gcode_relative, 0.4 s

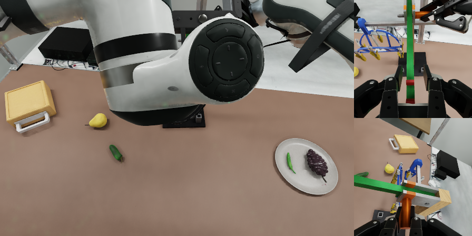R 701 -8 482, 17 74 -65, 89 16 42, 17. L 542 2 497, 74 12 -67, 14 -99 -1, 37. Camera 147 -15 839, 56 9 -82, 15 -99 0

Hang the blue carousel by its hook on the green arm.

T1 G91 G1 X0.0 Y0.0 Z0.0 A0.0 B0.0 C0.0 S0.0
T2 G91 G1 X11.8 Y43.8 Z14.2 A-0.4 B1.8 C0.3 S31.3
